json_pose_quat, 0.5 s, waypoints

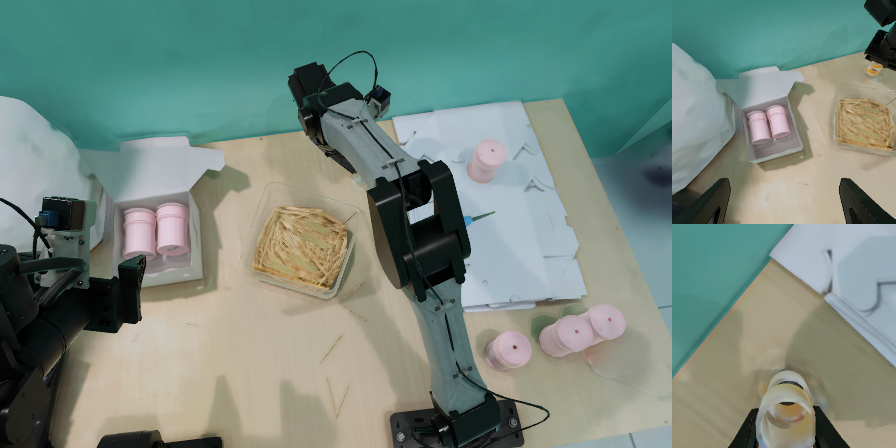R 499 -138 52, 29 -32 -90, -75 -67 -1, 37. L 237 205 296, 75 -13 -65, -23 -97 -6, 81. Camera 14 -44 849, 39 -5 -92, -12 -99 0
{"right": {"position": [0.499, -0.138, 0.052], "rotation": [0.087, 0.890, -0.400, 0.202], "gripper": 0.037}, "left": {"position": [0.237, 0.205, 0.296], "rotation": [0.019, 0.900, -0.116, 0.419], "gripper": 0.081}}

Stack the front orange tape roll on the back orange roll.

{"right": {"position": [0.499, -0.140, 0.042], "rotation": [0.085, 0.892, -0.400, 0.194], "gripper": 0.032}, "left": {"gripper": 0.082}}
